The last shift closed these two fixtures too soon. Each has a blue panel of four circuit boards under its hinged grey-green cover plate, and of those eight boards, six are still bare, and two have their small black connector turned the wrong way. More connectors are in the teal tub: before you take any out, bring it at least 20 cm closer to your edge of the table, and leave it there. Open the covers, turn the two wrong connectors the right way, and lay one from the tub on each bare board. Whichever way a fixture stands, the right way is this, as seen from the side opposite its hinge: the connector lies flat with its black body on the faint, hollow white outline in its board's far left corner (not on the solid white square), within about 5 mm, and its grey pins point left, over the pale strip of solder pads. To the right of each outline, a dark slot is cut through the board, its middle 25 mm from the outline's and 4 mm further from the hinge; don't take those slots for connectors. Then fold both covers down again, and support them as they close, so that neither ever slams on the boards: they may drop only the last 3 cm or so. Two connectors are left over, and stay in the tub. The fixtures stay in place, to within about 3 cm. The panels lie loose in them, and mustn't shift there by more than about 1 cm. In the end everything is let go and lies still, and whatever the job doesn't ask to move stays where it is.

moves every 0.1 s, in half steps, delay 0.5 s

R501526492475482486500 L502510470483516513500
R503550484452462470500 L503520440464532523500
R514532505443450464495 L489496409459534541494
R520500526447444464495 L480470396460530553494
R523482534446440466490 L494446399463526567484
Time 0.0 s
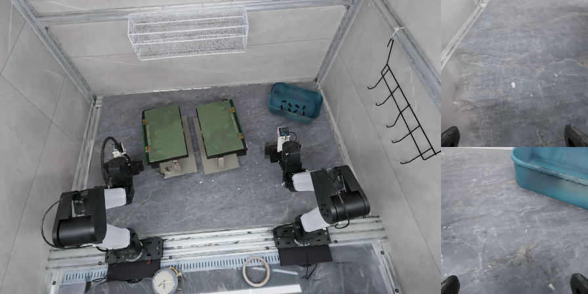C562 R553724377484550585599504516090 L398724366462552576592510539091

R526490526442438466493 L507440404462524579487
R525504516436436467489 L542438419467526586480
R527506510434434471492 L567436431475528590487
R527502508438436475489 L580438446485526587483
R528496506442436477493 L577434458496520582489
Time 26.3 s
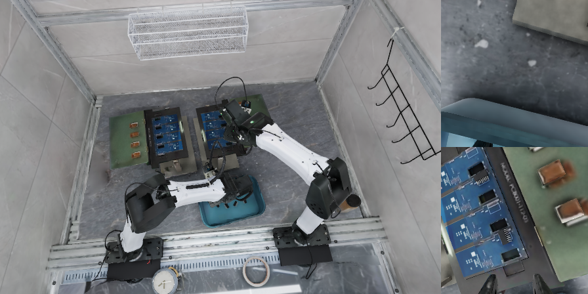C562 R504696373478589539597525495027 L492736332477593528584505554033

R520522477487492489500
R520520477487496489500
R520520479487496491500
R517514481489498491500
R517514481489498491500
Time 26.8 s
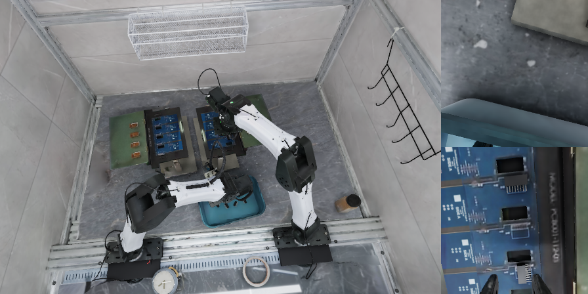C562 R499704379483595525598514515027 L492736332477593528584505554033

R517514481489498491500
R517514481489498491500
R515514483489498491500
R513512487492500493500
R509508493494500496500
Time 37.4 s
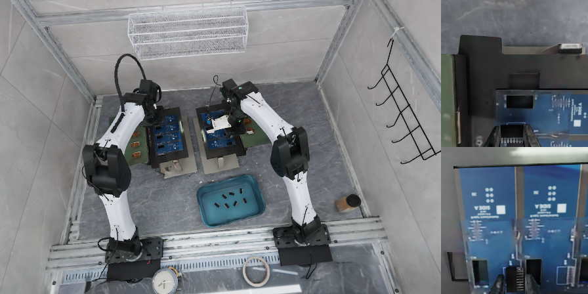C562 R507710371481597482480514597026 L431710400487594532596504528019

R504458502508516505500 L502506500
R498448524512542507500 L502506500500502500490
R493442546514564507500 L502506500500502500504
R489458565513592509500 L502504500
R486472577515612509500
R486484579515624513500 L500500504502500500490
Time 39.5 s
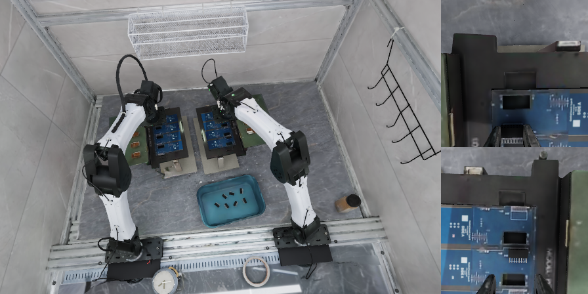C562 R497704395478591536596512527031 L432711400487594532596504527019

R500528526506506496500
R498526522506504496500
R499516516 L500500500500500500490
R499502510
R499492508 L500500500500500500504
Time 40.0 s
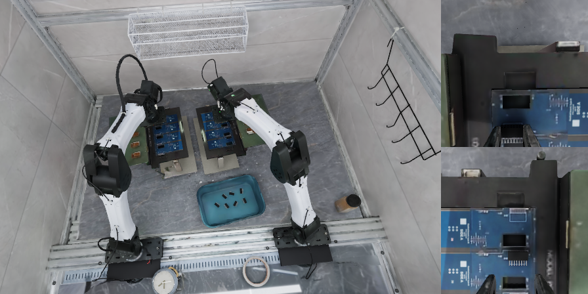C562 R496705396478590538596512525031 L432711400487594532596504527019

R500492502
R500496500
R500496498
R500496498
R500496498 L500500500500500500490
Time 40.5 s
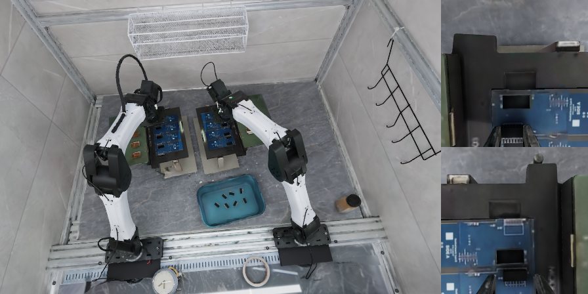C562 R496709399481589541597510524031 L432711400487594532596504527019

R500496498
R500496498 L500500500500500500504
hold
hold
hold
hold
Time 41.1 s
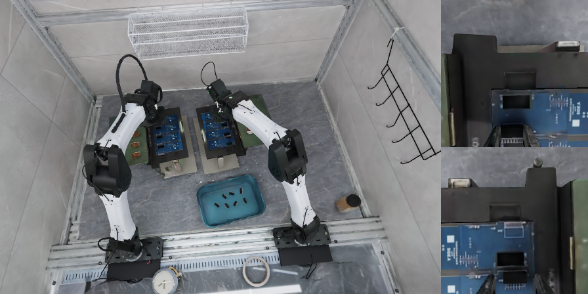C562 R496709399481589541597510524031 L432711400487594532596504527019

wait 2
L500500500500500500490
L500500500500500500504
hold
R500502500500510502500 L500500500500500500515
R500506502500520502500 L498500500500500500514
R500510502500518502500 L500500500500500500510
R500514502500514500500
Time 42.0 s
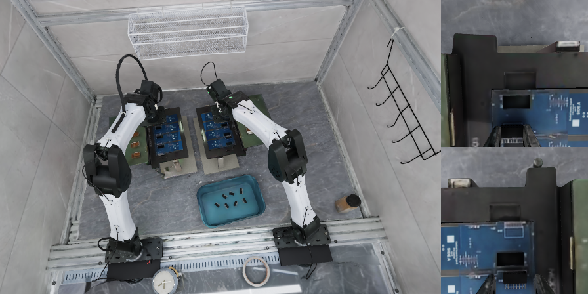C562 R496709399481589541597510524031 L432711400487594532596504527019

R500516502500508498500 L500492500
R502516502500506498500 L500486500502500498500
R502516502 L498474496504500498500
R500516502 L499468492506502500500
R500516502 L516454477506510500500
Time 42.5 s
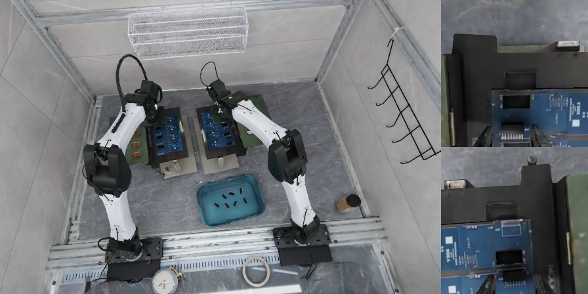C562 R496708399482589542598511518031 L432711400487594532596504527032

R500516502 L535440465508518503500
R500516502 L572444425506532504500
R500516502 L601462389502544506500
R500514502 L616482368499550508500
R500510502 L618490373502552506500
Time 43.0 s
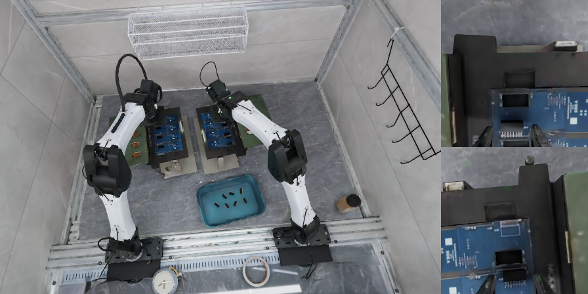C562 R496708399483589542598511516031 L432709400488594532596504526032

R498504502 L615496380506552504500
L613498388508552503500
L617502391510554501500
L621506393512554497500
L623514393510556495500
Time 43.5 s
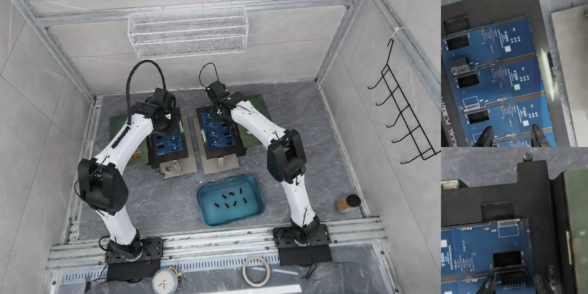C562 R497710399484589542598510515031 L454703379495594534600507497032

L623520393508558495500
L626528399507560492500
L630538400505562492500
L635552408501564492500
L643570417499566492500
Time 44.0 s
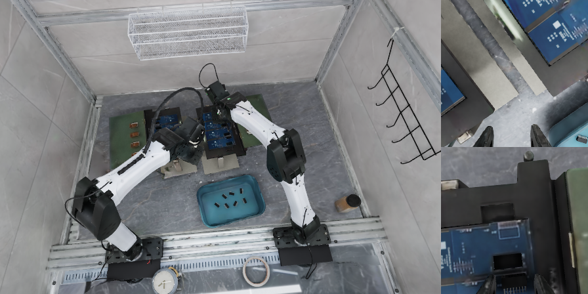C562 R496710399484589542598510515031 L482705352507594534591508458032

L635600434496562496500
L631610446496558494500
L605598470499546492500
L587580485499534490500
L560550499501520488500
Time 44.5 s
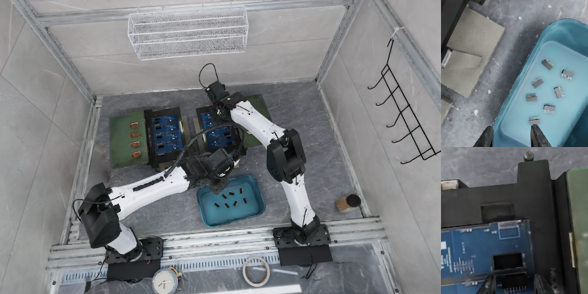C562 R496710399484589542598510515031 L509712329523593528565507424032

L544534505503512488500
L528520504503506490500
L520516502501504492500
L512516499
L508514499
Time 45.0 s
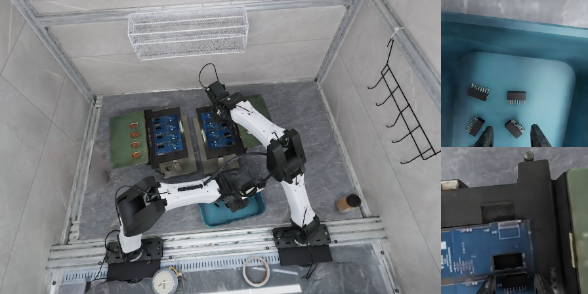C562 R496710399484589542598510515031 L525734319525595516541504409032

L506512498
L504512498
L504514498
L504514498
L502512498
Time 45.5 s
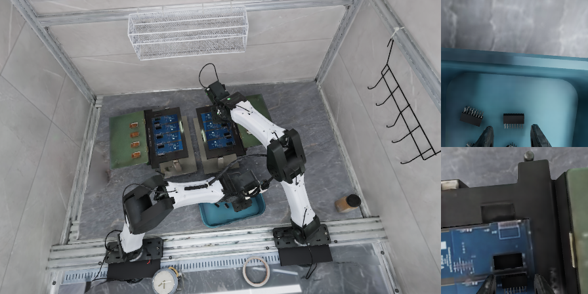C562 R496710399484589542598510515031 L528735319529594516539504408032

L498510498
L496506498
L496506498
L496502498
L498502500
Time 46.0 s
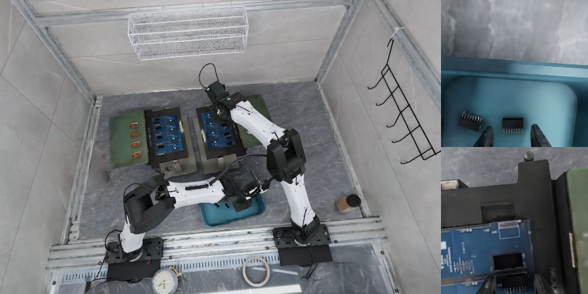C562 R496710399484589542598510515031 L529736319530594516538503408032

hold
hold
hold
R500500500500500500481 L500504500
R500502502500500500481 L502510500502502500500
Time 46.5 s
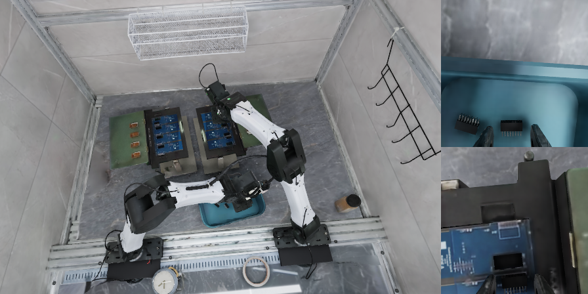C562 R496710399484589542598510515031 L529737319530594515538503408032

R500502502500500500489 L502512500
R500502502500500500493 L500514500
R500496502500500500493 L500508500
R500490502502500502493
R496480498502492502490
R492472495502486502490
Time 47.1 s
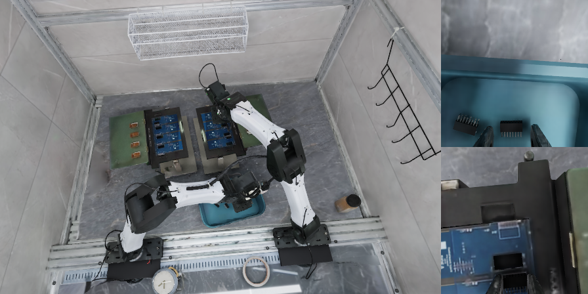C562 R496710399484589542598510515020 L529738319530594515538503407032

R481454487504460504490
R468438475506438506490
R471442454502406506490
R483448435502384504490
R492456423500366506490
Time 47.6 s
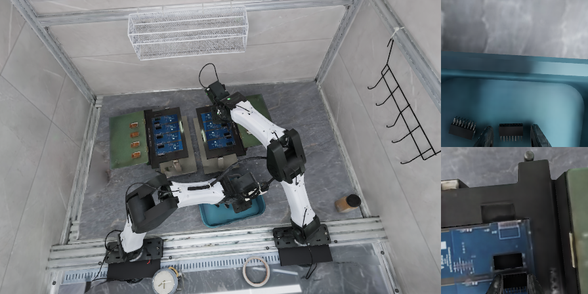C562 R496710399484589542598510516020 L529739319530594515537503407032

R496464423500358506490
R496468421497354508490
R497474409493352508490
R481466436499364510490
R467472465505378514490
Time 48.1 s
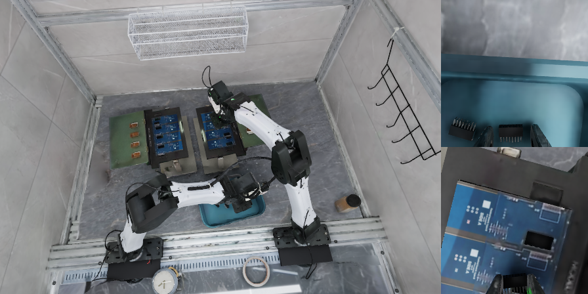C562 R494708389468591525579511561020 L529739319531594516537503407032

R468506471501410510490
R479530466493436508490
R493536457488460503490
R495526465488476505490
R494516469490486505490
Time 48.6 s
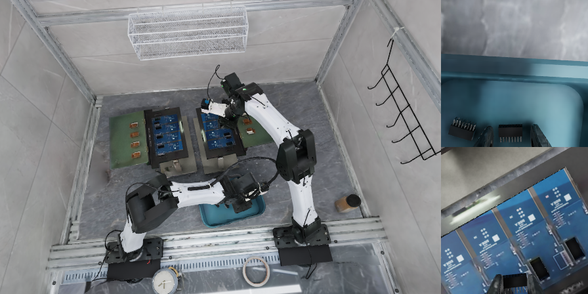C562 R496702381457590499518510598019 L529739319531594516537503407032

R498516472488490505490
R498510476490494505490
R496500480491494507490
R493496481491494507490
R493494481491494507490
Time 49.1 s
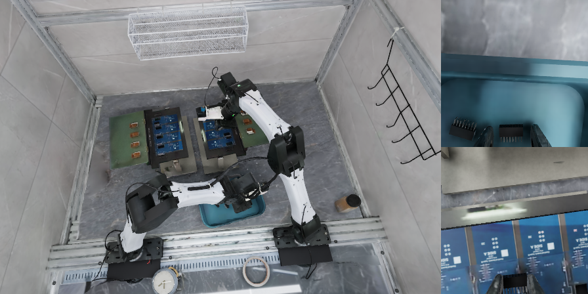C562 R495708379459590486487509599019 L529739319530594516537504407032

R495492482491496507490
R495492482491496507490
R495494484494496506490
R499496486494498504490
R503498488
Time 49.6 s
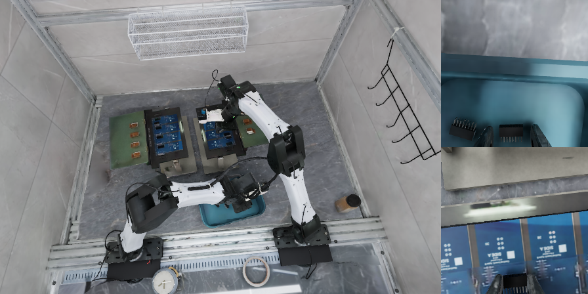C562 R495710378460590485486511598019 L529739319530594516537504407032

R505498490
R504498494498500500504
R502496498500500500490
R502494502502500500493
R502494502502500500494
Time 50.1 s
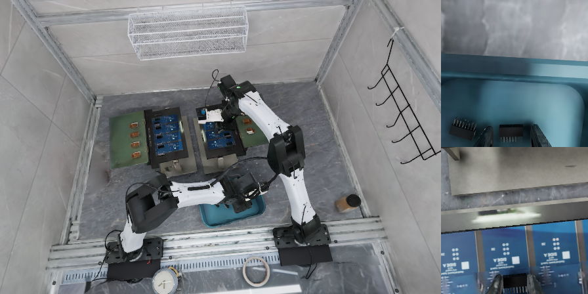C562 R494709377457588481484513598019 L529739319530594516537504407032

R502494502502500500493
R500494502
R500494502
R500494502
R500494502
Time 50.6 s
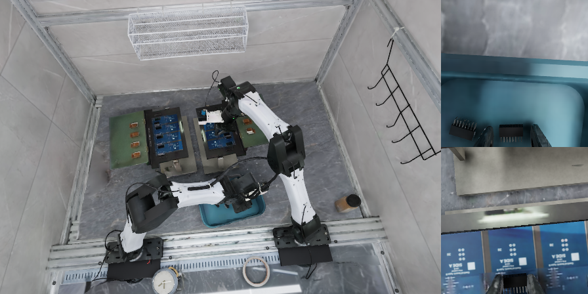C562 R494710376457588480483514598019 L529739319530594516537504407032

R500494502
R500494502
R500494502
R500494502
R500496502
R500496502
R500496502 L500500500498500500480
R500496502 L500502500498500500480
R500496502 L500502500498500500488
L500500500498500500494
L502494500500500500494
L504486502500500498494
L498478500500498498504
L492468499500496500500
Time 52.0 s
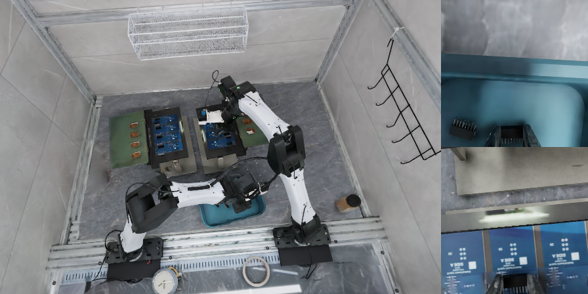C562 R494709376457588480483514598019 L529739319530594516537504407019

L474442504498484500500
L457414511498474500500
R500500502500500500514 L424382528500456496500
R500500502500500500514 L394368546503442492500
R500500502500500500510 L363378562505430492500
L348396569506424494500
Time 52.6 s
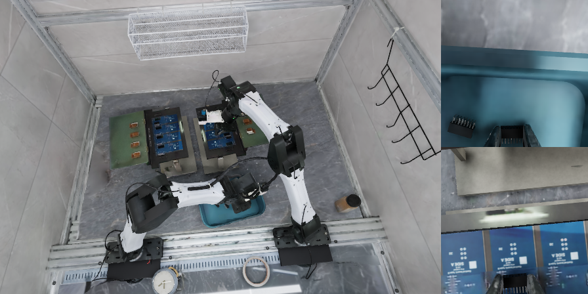C562 R494709376457588480483514598019 L528739318528595515538503407019

R500496500502500500500 L344420570506420496500
R500490500 L342434574506418498500
R504482496 L342446578506418500500
R509474493504498498500 L343452582504418502500
R513462483510496497500 L345460582502420502500
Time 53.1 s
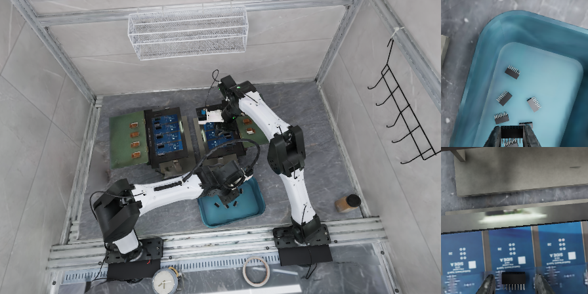C562 R494709376457588480483513598032 L509717328528593525564502423019

R516450475514492495500 L347464585500422504500
R520464425513484489500 L354462593498424502500
R522488375509478483500 L364456606498426500500
R520518337506472478500 L371472614498430498500
R515526337509470483500 L373494613496436500500
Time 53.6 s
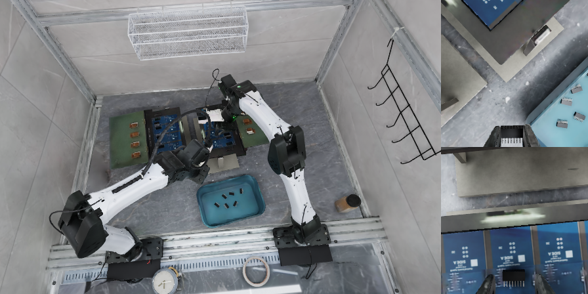C562 R495706376457588482483511598032 L478707347512592538593503464019

R513542355513472487500 L399512585496452500500
R514556367513474487500 L429516565498464500500
R511580379513474489500 L463516535500480500500
R507596386511476489500 L484514523502488500500
R508618394507476486500 L493506515506492500500
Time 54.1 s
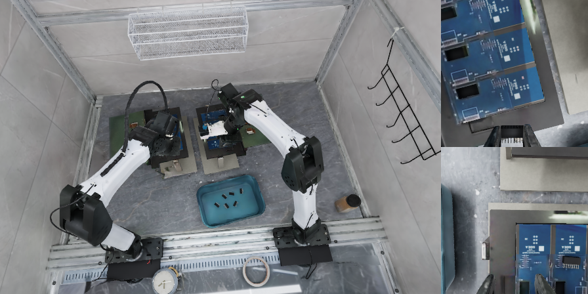C562 R499700350467592481469508595032 L448704370494593536599502511019

R510632400503480486500 L495504514506494500500
R507622428501486486500 L493504510504494500500
R508608450501492488500 L493504508504494502500
R499578482502498494500 L492502505502494502500
R503570492500502494500 L492502505502494502500
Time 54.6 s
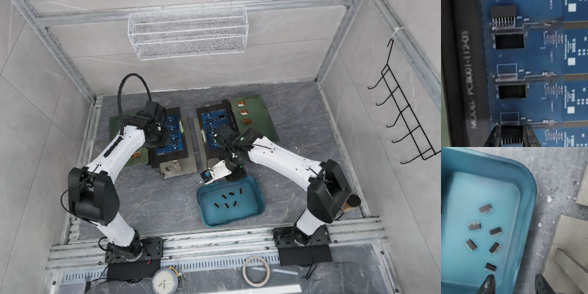C562 R504712321478595479449507586032 L438710376489595530597504524019

R506560494499504492500 L492502505502494502500
R511552493497504490500 L492500505502494502500
R511544493497504490500 L494500506502494502500
R513540493495502488500 L494498504
R517538491495502488500 L496498504
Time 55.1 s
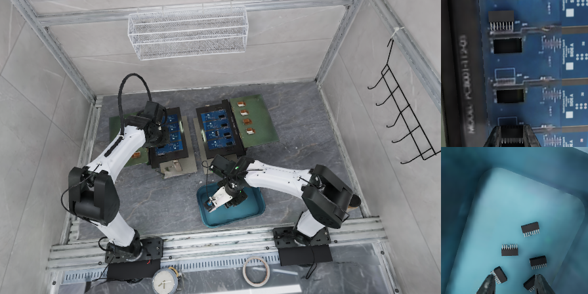C562 R506728310484596478442509581032 L438710377489594531597503524019

R517536491495502488500 L498498504
R517534491495502488500 L498498502
R517534491495502488500
R515530491497502490500
R511520493498502494500
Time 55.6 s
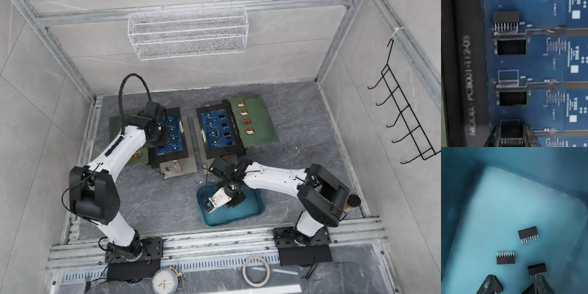C562 R505730310484596478442509581032 L438711377487594531596504526019

R504508496
hold
hold
L502498500502502500490
hold
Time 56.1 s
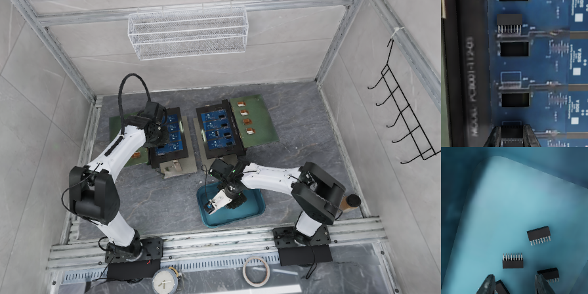C562 R507734309489597477443513581032 L437711377487594531596504527019

L500498500500500500504
hold
hold
R496504502 L500500498500502500515
R492508501500498502500 L500500498500502500515
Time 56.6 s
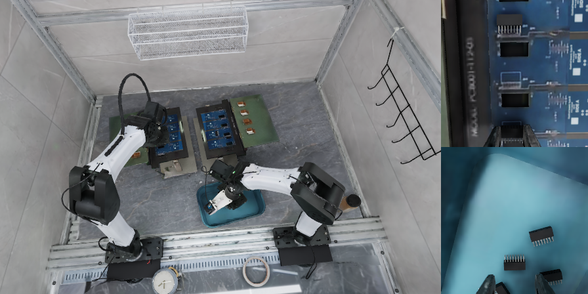C562 R507734309488597477444512582032 L437710378487594532596504527019

R492516501 L500498498500500500510
R494520500500496502500
R498520498 L500492498502500498500
R500518496500496500500 L500484498
R498510498 L500472498508500499500
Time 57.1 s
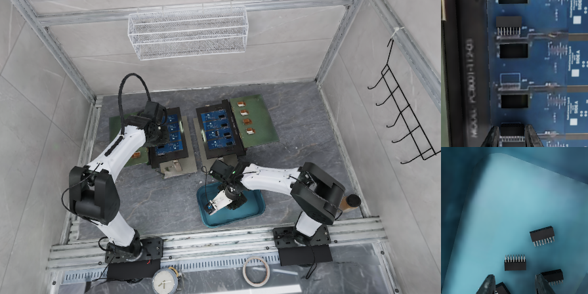C562 R507734309488597477444513582032 L437710378487594532596504527033

R496506500 L500458498510500497500
R496502502 L500460498510500497500
L500468498508500497500
L500480498
L500486498
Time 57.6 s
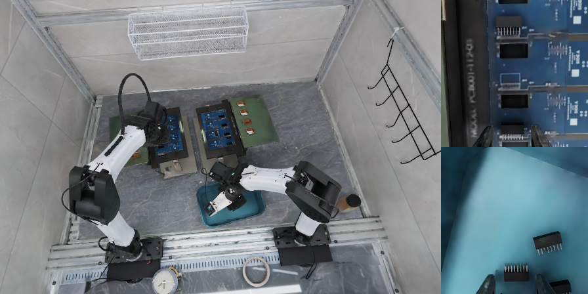C562 R507738309489597477443513581032 L437710378487594532596504527033

L500486498
L500486498
L500486498
L500488498
L500494498
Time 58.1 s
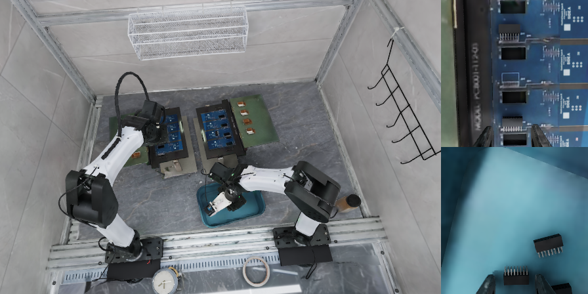C562 R507738309489597477443513581032 L437707378488593535596502527033

hold
hold
hold
hold
hold
